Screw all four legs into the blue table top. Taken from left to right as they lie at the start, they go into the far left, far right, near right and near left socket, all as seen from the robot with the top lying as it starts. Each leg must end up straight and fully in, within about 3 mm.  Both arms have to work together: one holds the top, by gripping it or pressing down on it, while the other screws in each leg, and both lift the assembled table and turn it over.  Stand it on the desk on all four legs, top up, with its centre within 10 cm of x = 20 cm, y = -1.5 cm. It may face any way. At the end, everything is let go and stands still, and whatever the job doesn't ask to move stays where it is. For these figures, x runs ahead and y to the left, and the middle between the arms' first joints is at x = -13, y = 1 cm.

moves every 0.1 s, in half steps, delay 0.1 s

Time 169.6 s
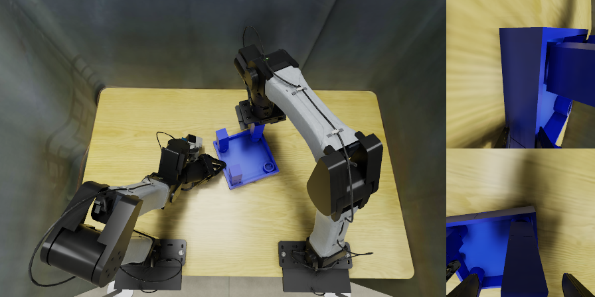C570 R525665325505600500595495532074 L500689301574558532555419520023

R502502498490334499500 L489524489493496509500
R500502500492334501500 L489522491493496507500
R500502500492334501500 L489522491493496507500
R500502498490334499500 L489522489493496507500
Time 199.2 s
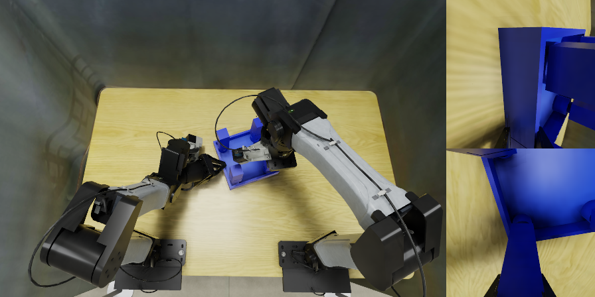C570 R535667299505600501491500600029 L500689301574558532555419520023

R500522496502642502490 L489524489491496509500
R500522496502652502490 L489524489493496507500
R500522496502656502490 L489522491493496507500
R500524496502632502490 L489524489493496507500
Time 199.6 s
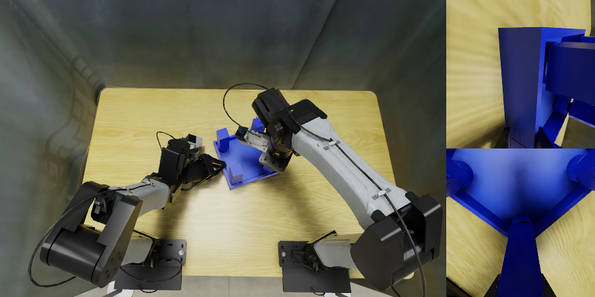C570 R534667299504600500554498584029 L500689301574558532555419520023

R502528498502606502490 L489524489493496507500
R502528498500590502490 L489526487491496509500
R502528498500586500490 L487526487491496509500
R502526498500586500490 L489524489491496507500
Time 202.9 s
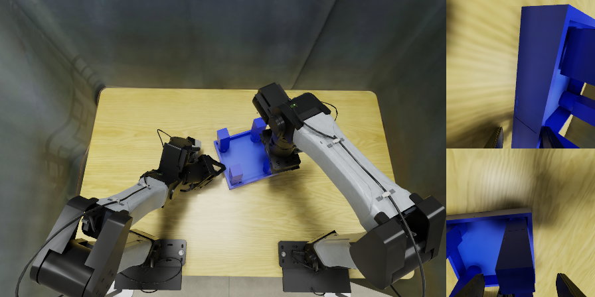C570 R535661298504600498525498403064 L498688298569567525560426530036

R497418512512452521500 L491426527500520504500
R501442510512444523500 L485436527495530506500
R501458510514440525500 L485444527498536504500
R501472510514436525494 L494460524498538502500
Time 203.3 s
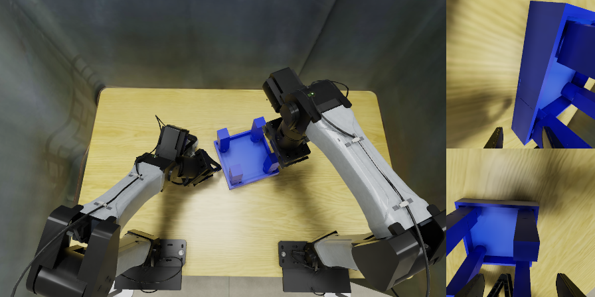C570 R535653301497600502540503408064 L494684296564576509568438538036

R499480512516436526494 L500470524502538500500
R499488508514434525493 L513482527508528497500
R500494502512434525500 L525490531517518492500
R500498500512432525495 L534496527517510492500
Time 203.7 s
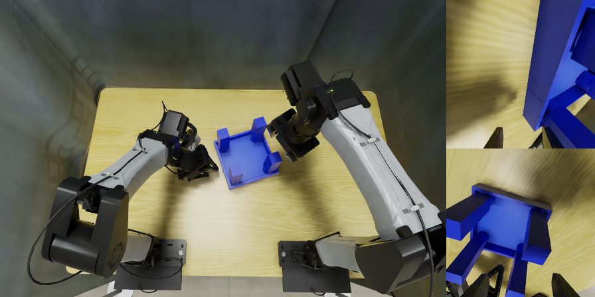C570 R537651305485599505559513420056 L492684295561579492576444533036

R498498502512432525500 L538500524513506491500
R498498504514432525500 L529498511507504493500
R497502506514434525500 L517492508503500494500
R497510506512434525495 L511488507503500494500
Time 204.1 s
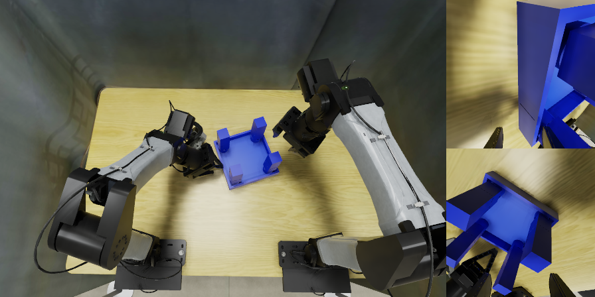C570 R538652307473596505575524439052 L496686298562578494577442527036

R495516508512434525495 L511488507505500494500
R495520510512434525495 L511488507505500494500
R495520512513434527500 L509486507505500494500
R497524512515434528500 L509486507505502494500
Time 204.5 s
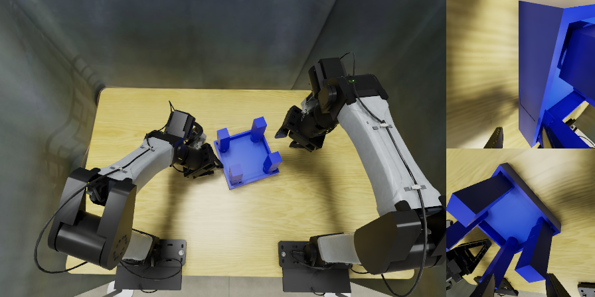C570 R539655309464593499585533460045 L496686298562578494576442528036

R498524516517434530500 L509486507505502494500
R498528518517434530494 L509486507505502494500
R500534522519436530494 L509486507505502494500
R501542528521436530495 L509486507505502494500
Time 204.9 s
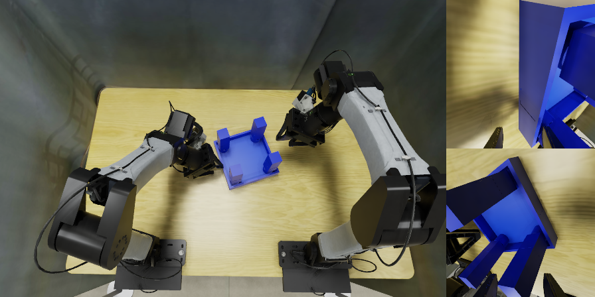C570 R541663311455589490589543483041 L496686298562578494576442528036

R503548536523436532500 L509486507505502494500
R502554538523438532500 L509486507505502494500
R501550536521444530500 L509486507505502494500
R497534530520454526500 L509486507505502494500
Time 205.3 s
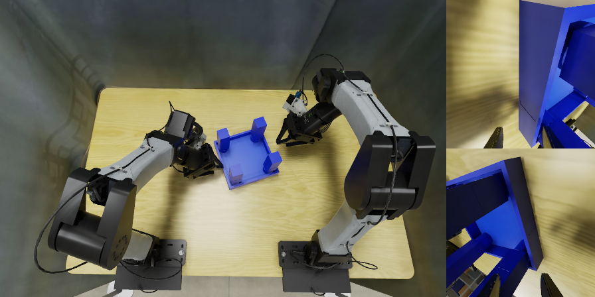C570 R543675314450583478585553505037 L496686298562578494576442528036

R490522519512460519500 L509486507505500494500
R485514511507466515500 L507488509504500496500
R482512504501470512500 L505490507
R484506502503476510500 L505490507
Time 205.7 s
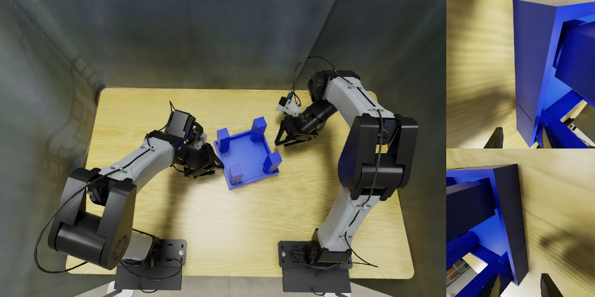C570 R543682316449580470580558518037 L497686298563578494576441527036

R484502502501478506500 L503490506
R486500501499482506500 L503490506
R486502501500482504500 L503490506
R486504497498482504500 L503490506
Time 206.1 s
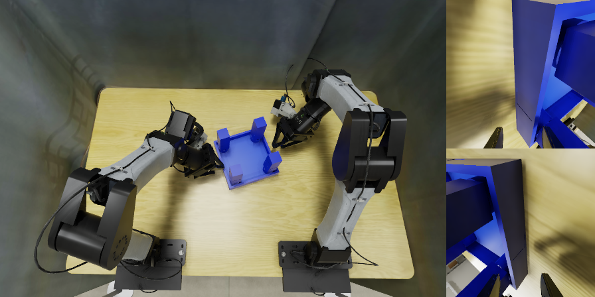C570 R541684315451579463579558520037 L497686298563578494576441527036

R486504497498482504500 L503490506
R486504499497482506500 L503490508
R488500501499486506500 L503490506
R492496503503488508500 L503490506
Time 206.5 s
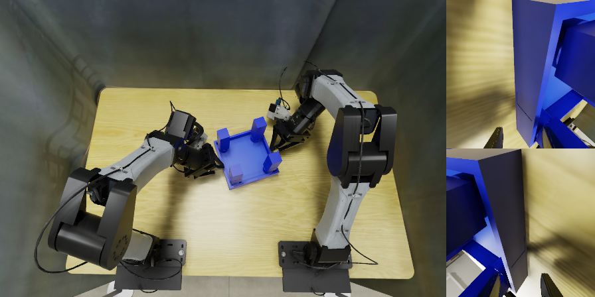C570 R540686313454578457579558521037 L497686298563578494576441527036

R493490505505490509500 L503490506
R493488505505490509500 L503490508
R493490505505490509500 L503490508
R493490505505490509500 L503490506
